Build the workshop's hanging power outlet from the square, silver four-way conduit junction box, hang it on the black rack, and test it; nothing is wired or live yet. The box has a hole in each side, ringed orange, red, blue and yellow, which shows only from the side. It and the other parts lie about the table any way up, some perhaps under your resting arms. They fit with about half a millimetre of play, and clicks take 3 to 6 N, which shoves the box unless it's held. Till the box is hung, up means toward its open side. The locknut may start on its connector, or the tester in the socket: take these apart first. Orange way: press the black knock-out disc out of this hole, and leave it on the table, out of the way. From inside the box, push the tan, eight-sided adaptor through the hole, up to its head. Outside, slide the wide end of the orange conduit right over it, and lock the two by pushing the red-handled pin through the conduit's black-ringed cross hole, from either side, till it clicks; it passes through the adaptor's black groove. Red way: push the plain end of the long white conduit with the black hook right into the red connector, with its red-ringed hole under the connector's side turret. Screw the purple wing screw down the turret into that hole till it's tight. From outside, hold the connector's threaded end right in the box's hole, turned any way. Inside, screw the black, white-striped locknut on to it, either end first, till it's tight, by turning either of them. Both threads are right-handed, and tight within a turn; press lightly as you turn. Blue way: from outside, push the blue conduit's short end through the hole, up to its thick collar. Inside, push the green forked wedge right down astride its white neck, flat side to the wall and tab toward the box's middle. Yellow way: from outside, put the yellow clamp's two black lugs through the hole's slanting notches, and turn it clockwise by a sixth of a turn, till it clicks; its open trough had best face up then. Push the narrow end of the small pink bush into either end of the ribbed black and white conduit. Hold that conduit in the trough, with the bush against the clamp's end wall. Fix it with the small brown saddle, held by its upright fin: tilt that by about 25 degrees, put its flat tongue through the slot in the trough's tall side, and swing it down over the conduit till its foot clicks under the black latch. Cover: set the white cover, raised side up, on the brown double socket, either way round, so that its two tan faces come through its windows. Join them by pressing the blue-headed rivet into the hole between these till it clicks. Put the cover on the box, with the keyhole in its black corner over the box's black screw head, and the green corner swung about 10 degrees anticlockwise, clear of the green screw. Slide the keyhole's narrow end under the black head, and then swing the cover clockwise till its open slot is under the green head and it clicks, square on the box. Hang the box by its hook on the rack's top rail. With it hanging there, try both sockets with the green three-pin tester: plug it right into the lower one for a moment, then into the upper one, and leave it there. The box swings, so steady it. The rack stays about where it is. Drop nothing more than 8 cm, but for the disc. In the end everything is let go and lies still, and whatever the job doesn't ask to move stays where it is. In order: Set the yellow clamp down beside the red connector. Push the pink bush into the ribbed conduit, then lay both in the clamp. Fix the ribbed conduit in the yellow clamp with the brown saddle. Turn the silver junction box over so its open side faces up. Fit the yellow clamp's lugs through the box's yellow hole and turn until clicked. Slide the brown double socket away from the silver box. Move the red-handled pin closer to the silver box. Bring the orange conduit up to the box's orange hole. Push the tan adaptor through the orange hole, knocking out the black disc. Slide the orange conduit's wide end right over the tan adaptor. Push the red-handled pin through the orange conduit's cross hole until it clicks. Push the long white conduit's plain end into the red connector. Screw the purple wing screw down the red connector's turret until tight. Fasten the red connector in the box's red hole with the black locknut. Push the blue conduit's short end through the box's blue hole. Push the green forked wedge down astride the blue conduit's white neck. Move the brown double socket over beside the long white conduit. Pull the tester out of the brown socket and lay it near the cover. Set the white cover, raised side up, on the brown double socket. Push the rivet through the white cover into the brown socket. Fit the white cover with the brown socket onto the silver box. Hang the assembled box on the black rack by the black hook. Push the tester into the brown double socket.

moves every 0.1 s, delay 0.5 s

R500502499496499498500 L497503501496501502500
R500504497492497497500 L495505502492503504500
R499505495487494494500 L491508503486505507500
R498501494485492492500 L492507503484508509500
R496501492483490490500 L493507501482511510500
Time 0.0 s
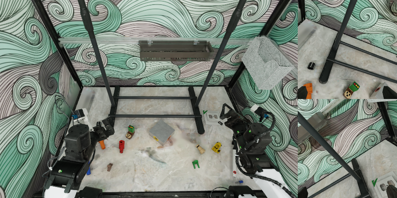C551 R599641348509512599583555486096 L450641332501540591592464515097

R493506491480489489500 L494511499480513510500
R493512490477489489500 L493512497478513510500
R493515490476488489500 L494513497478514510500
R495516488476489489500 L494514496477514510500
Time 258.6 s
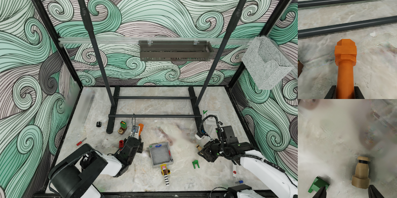C551 R575697319470590532577503564050 L488700342521550584597499477022

R512502496500508497500
R509502497500506497500
R507501498500504498500
R505501499500503498500
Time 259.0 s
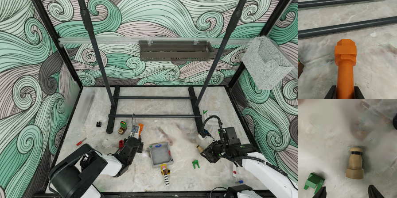C551 R578697318474591533582502557050 L488700342520550584597499477022

R504500500
R503500500
R503500500
R502500500
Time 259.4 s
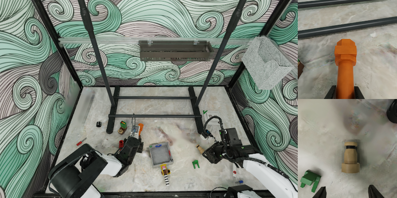C551 R580697317478592533585501553050 L488700342520550584597499477022

hold
hold
hold
hold
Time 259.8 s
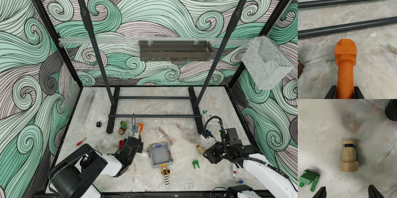C551 R581698317479592533585501552050 L488700342520550584597499477022

hold
hold
R497508503501499501500
R495515506
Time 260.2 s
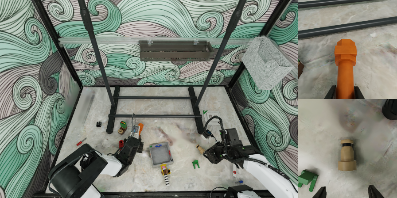C551 R582698317480592534586500551050 L488700342520550584597499477022

R495515506
R494513509502498501500
R494509511503498501500
R494510511503498501500
R494509509502498501500
R495508509503499501500
